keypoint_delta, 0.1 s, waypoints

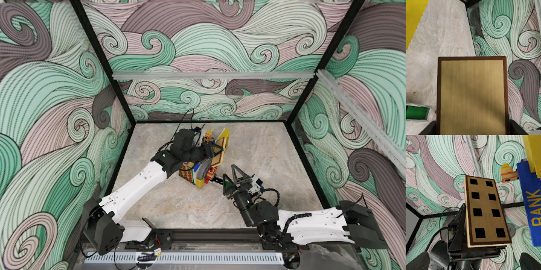R 100 590 305, -36 -15 92, -28 96 5, 85. L 53 584 400, 83 42 37, 52 -83 -20, 63. Camera 876, -1 76 65, 100 1 0

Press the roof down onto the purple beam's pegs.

R503503498502496501499504501 L488486514446611491466518490
